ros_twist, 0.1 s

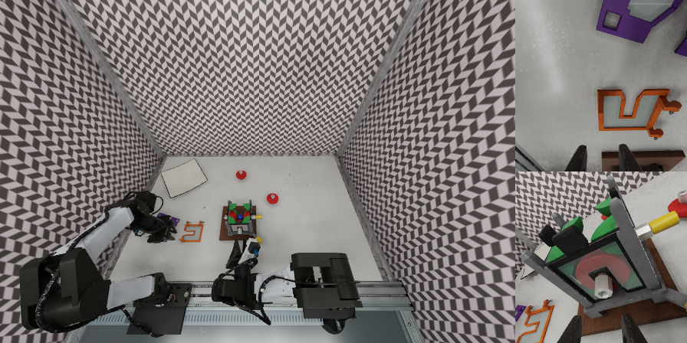R 162 18 106, 97 15 -21, 2 -86 -51, 30. L 199 307 79, 1 -26 -97, 100 1 1, 24. Camera -45 -55 799, 63 1 -77, 0 -100 -1

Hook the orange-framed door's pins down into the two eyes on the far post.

right_twist: {linear: {x: 0.000, y: 0.000, z: 0.000}, angular: {x: 0.00, y: 0.00, z: 0.00}}
right_gripper: {position: 0.030}
left_twist: {linear: {x: 0.015, y: -0.012, z: -0.072}, angular: {x: 0.02, y: -0.07, z: 0.02}}
left_gripper: {position: 0.024}
